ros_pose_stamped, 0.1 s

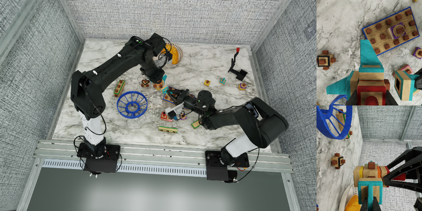R 267 -19 155, 51 85 -11, 5 9 99, 5. L 320 43 183, 14 -27 -95, -70 -70 9, 31. Camera -173 11 865, 46 3 -89, 6 -100 0
right_pose: {position: {x: 0.2668, y: -0.0188, z: 0.1546}, orientation: {x: 0.197, y: 0.718, z: 0.644, w: 0.177}}
right_gripper: {position: 0.0053}
left_pose: {position: {x: 0.3197, y: 0.0431, z: 0.1833}, orientation: {x: 0.915, y: -0.372, z: 0.118, w: 0.100}}
left_gripper: {position: 0.0308}

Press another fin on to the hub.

right_pose: {position: {x: 0.2658, y: -0.0178, z: 0.1574}, orientation: {x: 0.196, y: 0.715, z: 0.647, w: 0.176}}
right_gripper: {position: 0.0000}
left_gripper: {position: 0.0000}
